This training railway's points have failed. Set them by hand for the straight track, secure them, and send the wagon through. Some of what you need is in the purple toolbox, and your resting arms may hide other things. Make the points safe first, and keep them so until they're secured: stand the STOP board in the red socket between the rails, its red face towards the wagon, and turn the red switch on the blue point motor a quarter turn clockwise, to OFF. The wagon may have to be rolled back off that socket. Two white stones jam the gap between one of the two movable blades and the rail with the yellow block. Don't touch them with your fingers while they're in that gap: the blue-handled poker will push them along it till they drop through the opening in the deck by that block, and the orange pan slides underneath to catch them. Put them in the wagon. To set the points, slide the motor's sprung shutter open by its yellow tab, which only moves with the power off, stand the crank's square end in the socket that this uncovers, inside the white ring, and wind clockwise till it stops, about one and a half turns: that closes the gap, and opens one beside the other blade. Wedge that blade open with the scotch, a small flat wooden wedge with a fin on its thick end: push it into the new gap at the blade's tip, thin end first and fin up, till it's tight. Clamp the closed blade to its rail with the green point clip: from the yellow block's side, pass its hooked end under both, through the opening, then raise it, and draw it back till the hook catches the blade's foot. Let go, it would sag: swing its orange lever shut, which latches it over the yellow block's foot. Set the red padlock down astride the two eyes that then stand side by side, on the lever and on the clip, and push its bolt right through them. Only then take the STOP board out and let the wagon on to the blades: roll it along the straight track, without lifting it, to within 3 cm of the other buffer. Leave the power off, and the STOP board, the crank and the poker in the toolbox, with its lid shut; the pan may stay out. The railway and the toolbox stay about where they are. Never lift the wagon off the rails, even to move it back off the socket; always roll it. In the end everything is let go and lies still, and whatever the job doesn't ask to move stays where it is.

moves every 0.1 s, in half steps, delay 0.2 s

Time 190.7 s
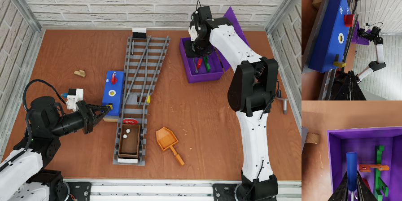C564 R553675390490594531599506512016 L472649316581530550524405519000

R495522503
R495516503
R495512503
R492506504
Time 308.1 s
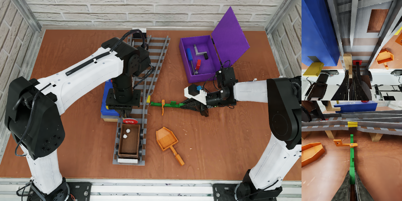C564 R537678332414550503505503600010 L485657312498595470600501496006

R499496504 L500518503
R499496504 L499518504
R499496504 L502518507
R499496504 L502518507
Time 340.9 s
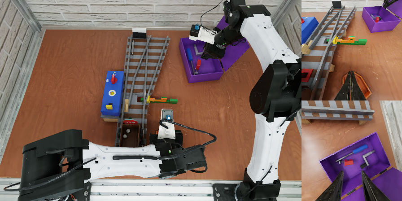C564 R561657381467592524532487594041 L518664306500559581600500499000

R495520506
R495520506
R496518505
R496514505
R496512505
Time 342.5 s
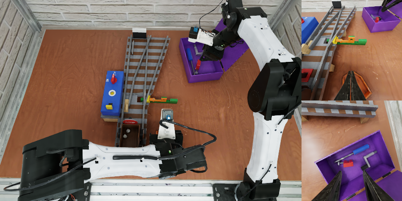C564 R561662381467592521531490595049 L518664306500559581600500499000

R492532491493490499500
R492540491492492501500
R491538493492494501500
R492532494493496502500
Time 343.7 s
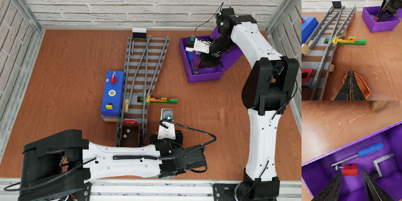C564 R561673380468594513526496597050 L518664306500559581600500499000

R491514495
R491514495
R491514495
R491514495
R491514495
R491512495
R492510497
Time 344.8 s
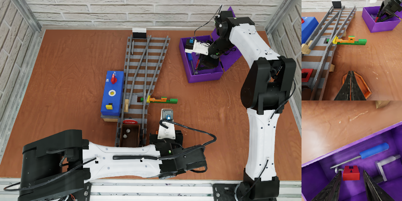C564 R561675380467594511526498597050 L518664306500559581600500499000

R497500498
R497502498
R495500496
R495500496
R495500496
R495500496
R495500496
R497500498
R496498499
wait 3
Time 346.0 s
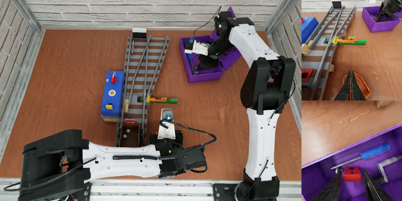C564 R560676380467594510525499597050 L518664306500559581600500499000

hold
R500498500502498501494
R500498500502498501494
R500498500500500500488
R500498500500500500488
R502498501501500498488
R502498501501500498488
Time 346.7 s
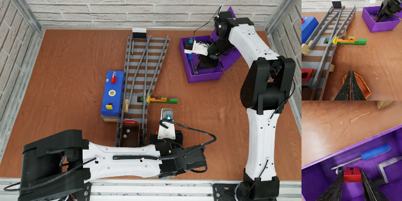C564 R560676380466594510525499597037 L518664306500559581600500499000

R502498501500500500488
R502498501500500500494
R502498501501500498494
R502498501501500498494
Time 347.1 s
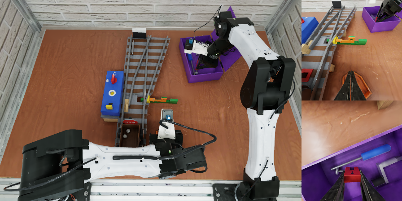C564 R560676380466594510525499597032 L518664306500559581600500499000

R502498501501500498504
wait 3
R501454496507500498500
R499412492512500497500
R488374480521496499500
R479340475528494500500
R465354460526492500500
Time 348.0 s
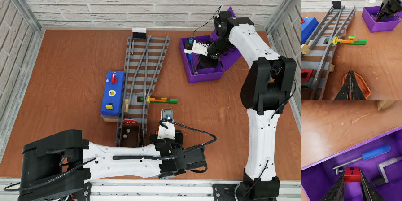C564 R559673379466593511524498597032 L518664306500559581600500499000

R457388451517492501500
R458430444507492501500
R457460441500494500500
R456468437497496500500
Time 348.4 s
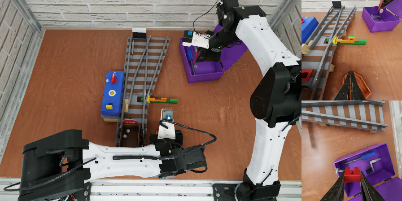C564 R552654372464592518519488598032 L518664306500559581600500499000

R454464436497496500500
R450458438500496500500
R451458436502496501500
R454462436499498502500
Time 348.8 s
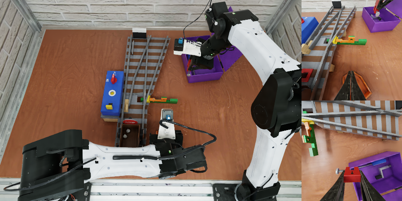C564 R543653361463592511512493599032 L518664306500559581600500499000

R456464437499498502500
R453466440499498502500
R454468436499498502500
R452474434498498503500
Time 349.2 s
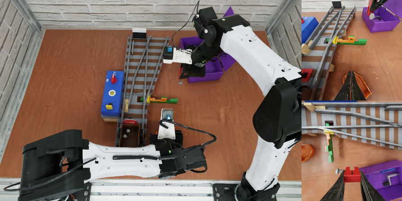C564 R534650350463593506507496600032 L518664306500559581600500499000

R456478440498500503500
R460480451498500503500
R472480468
R481490480505504504500
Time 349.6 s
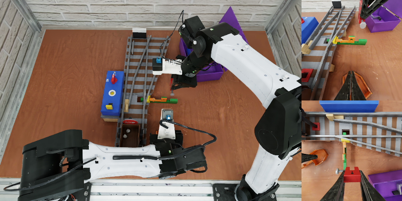C564 R526650339463593500502501600032 L518664306500559581600500499000

R488496486506506505500
R489498491508506503500
R492490501509506505500
R492488507509504505500
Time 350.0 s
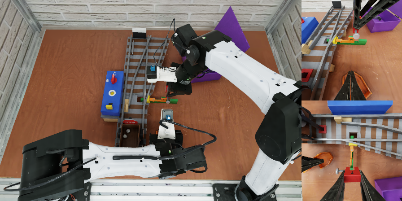C564 R522653333463593497501504600032 L518664306500559581600500499000

R495488509509504505500
R497490508509504505500
R496492505509504505500
R496494502509504505500
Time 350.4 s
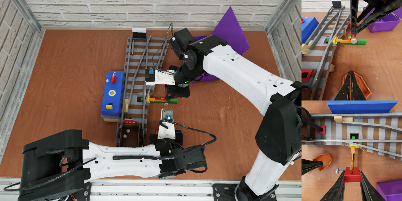C564 R521655333463593497502504600032 L518664306500559581600500499000

R495490503510504503500
R495482506510504503500
R495478509510504503500
R501478508509504502500
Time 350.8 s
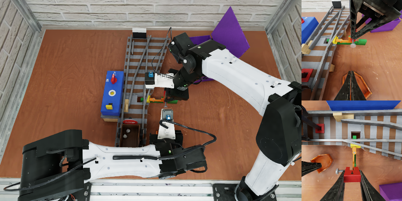C564 R521658332463593497502504600032 L518664306500559581600500499000

R503478510509504502500
R504480508509504502500
R504480508509504502500
R504478508509504502500
R504478508507504501500
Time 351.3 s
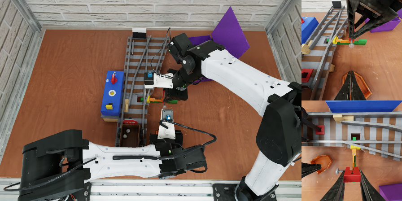C564 R520658332462592498502503600032 L518664306500559581600500499000

R504478508506504502500
R504478508507504501500
R504478508507504501500
R504478508507504501500
R504478508507504501500
R503484510506504502500
R500490513506502502500
R499496514506502502500
R500498513
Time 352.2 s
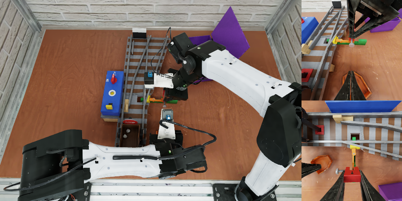C564 R520658332462592498502503600032 L518664306500559581600500499000

R500498513
R501498511
R503498510
R504498508
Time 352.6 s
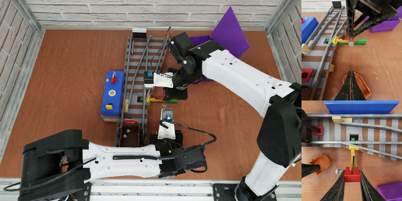C564 R520657332461592500502501600032 L518664306500559581600500499000

R504500508
R502500507
R502500507
R502500507
R504500508
R504500508
R504500508
R502500507
R502500507
R502500507
R503500505
R503500505
R502500504
R502500504
R502500504
R503500505
R503500505
R502500504
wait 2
R502504501
R502508501
R503512500
R503512500
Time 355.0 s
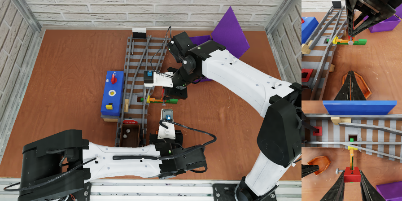C564 R519657333461592501502500600032 L518664306500559581600500499000

R502514501
R502516501
R502514501
R502516501
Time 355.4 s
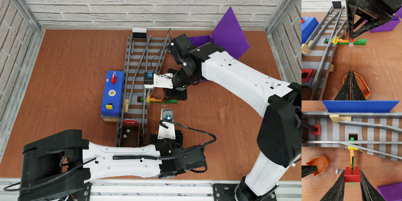C564 R520659333461592501502500600032 L518664306500559581600500499000

R502518501
R502518501
R503516500500500500500
R502512501
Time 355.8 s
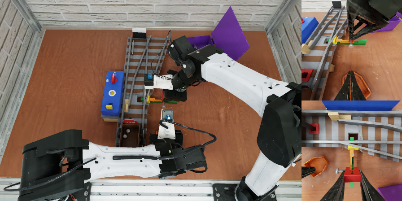C564 R520661333461592501502500600032 L518664306500559581600500499000

R502510501
R502506501
R502506501
R503506500
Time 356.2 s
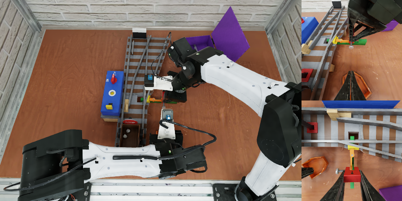C564 R520662333461592502502499600032 L518664306500559581600500499000

R503506500
R503506500
R503506500
R503506500
R503506500
R503506500
R503506500
R501504498
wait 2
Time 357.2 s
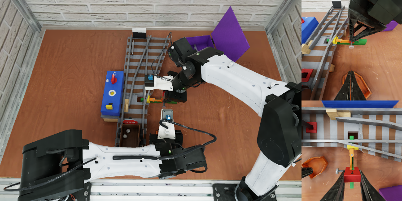C564 R520662333461592502503499600032 L518664306500559581600500499000

hold
R498502499500500500514
R500502500500500500511
R500502500500500500507
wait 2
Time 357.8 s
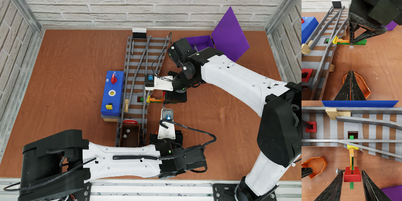C564 R520662333461592502503499600043 L518664306500559581600500499000

hold
R500492500
R500482500
R500478500
R500474500
R499474502502500501507
R499478502502500501507
R499480504
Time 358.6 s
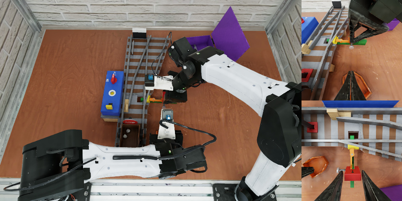C564 R520662333461592501503500600043 L518664306500559581600500499000

R498480503
R499480504
R498480503
R498480503502500501538
R498480503502500501538
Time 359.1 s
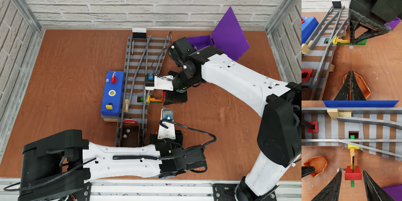C564 R520662333461592501503500600050 L518664306500559581600500499000

R496480505503500502519
R496482505
R496482505
R498482503
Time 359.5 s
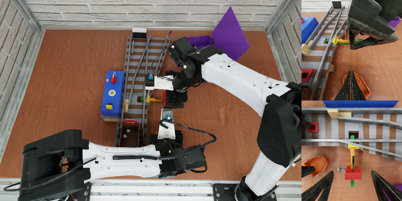C564 R520661333461592501503501600087 L518664306500559581600500499000

R494492501
R494502498
R494502498
R494506498
R493504499
R493508499
R494510501
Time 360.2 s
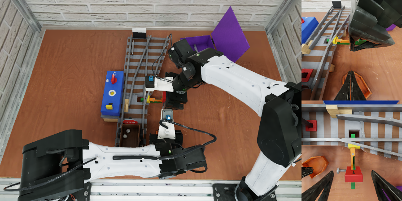C564 R520663332461592501503500600087 L518664306500559581600500499000

R493510502
R493510502
R494510501
R494506501
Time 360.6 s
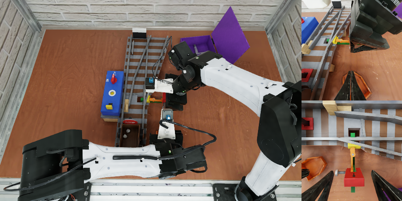C564 R520666332461592502503500600087 L518664306500559581600500499000

R494502501
R496502499
R495502496
R495502496
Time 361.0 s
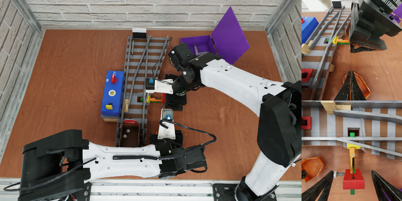C564 R520666333460592503503499600087 L518664306500559581600500499000

R495502496
R495502496
R495502496
R495502496
R495502496
R495502496
R497502498
R495502496
R497502498498500499495
R497502498498500499495
R497500498498500499492
R497502498498500499492
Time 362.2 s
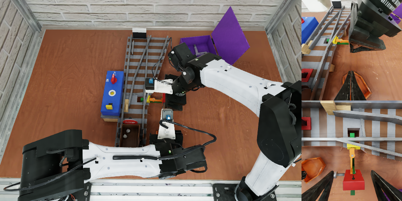C564 R520666333460592503503499600084 L518664306500559581600500499000

R497502498498500499492
R498502499498500499492
R498502499498500499492
R498502499498500499492
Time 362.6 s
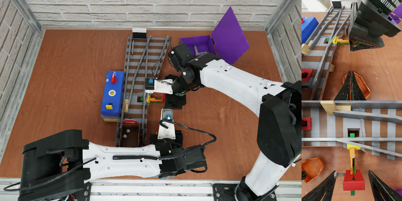C564 R520666333460592503504499600073 L518664306500559581600500499000

R498502499498500499492
R498500499498500499492
R498502499498500499492
R498500499498500499492
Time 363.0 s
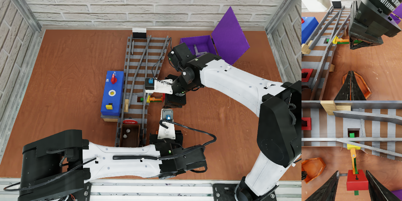C564 R520666333460592503504499600062 L518664306500559581600500499000

R499500502500500500492
R499500502500500500492
R499500502500500500492
R499500502500500500492
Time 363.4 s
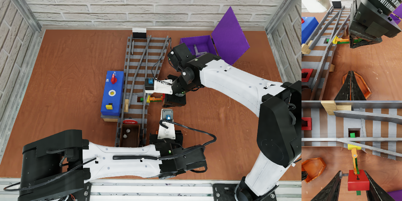C564 R520666332460592502504499600050 L518664306500559581600500499000

R500500500500500500492
R500500500500500500492
R500500500500500500492
R500500500500500500492
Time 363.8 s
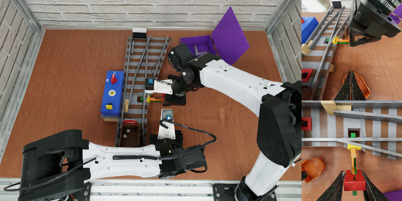C564 R520666332460592502504499600038 L518664306500559581600500499000

R500500500500500500495
R500500500500500500495
R500500500500500500506
hold
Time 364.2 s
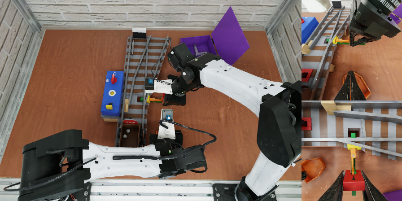C564 R520666332460592502504499600037 L518664306500559581600500499000

hold
hold
R500500500500500500522 L497470495496506502507
R500500500500500500522 L493442489493512502500
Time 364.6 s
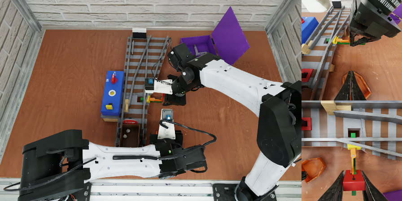C564 R520666332460592502504499600037 L518664306500559581600500499000

R500500500500500500513 L492418484490518500500
L485404483487522500500
L476410481484524500500
L471422479483524505500
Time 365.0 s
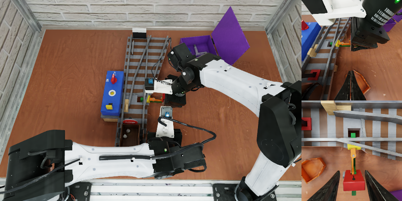C564 R520666332460592502504499600058 L517659306503560580600500496000

R503466500 L446426481481526508500
R506432499 L424428483479530511500
R504414495500502500500 L410440488479528511500
R504410488502506501500 L406456490480528512500
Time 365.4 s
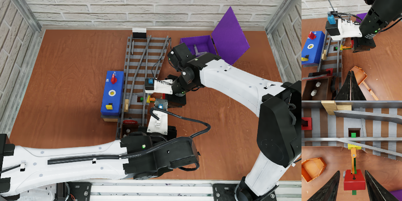C564 R520665332461592502504500600058 L511642303513565575599498484000

R509420476500508503500 L417474488482526514500
R505432471500518503500 L420488488482526514500
R501438473502526507500 L421492491481524511500
R497446475504532508500 L421492491481522511500
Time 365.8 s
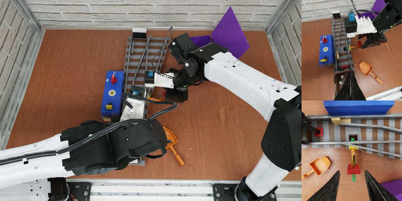C564 R520656332460592503507500600058 L497631302519570569597498475000

R500456472504536508500 L421498494483520509500
R497460475504538508500 L421504494481518508500
R495462478505538509500 L421512494481516508500
R492460481507540511500 L424514493481516508500
